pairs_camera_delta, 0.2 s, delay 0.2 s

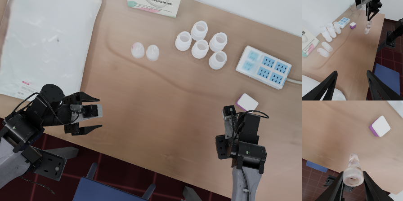R 237 126 1253, -1 -3 100, 99 -16 0, 44. L -157 36 1182, 78 -2 62, 10 99 -8, 70. Camera 1412, 0 -9 -100

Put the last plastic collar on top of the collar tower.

R: position x=+8 y=+22 z=-2 rotation rx=-6.5 ry=+1.5 rz=-4.2 grip=-11 | L: position x=-2 y=-2 z=-4 rotation rx=-0.2 ry=+3.8 rz=-2.7 grip=+1
